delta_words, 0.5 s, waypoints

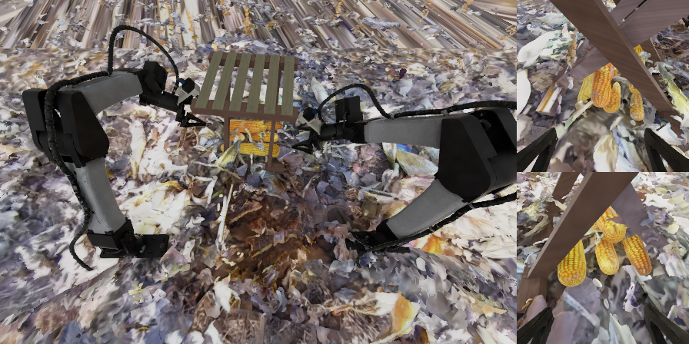R 153 536 410, -81 53 24, 29 1 96, 92. L -204 494 484, 85 52 5, 6 -1 -100, 92. Camera 621, 1 90 44, 100 -1 0

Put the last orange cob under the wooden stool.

done
